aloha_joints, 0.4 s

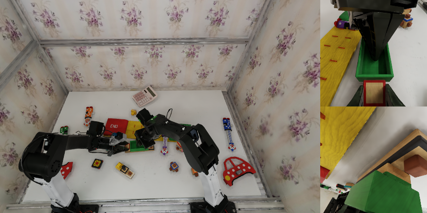R joints 40 119 86 -41 -23 98, 304 41 49, -4 47 -88, -82 -52 -24, 0. L joints -10 104 44 -5 58 61, 299 106 44, 7 -88 -47, -100 -8 -1, 31. Camera -126 -59 878, 65 -2 -76, -2 -100 1
[-0.174, 1.816, 0.772, -0.087, 1.014, 1.059, 0.33, 0.697, 2.082, 1.509, -0.709, -0.410, 1.709, 0.00]

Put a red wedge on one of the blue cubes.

[-0.171, 1.783, 0.790, -0.037, 1.109, 1.063, 0.00, 0.700, 2.112, 1.481, -0.734, -0.378, 1.708, 0.00]
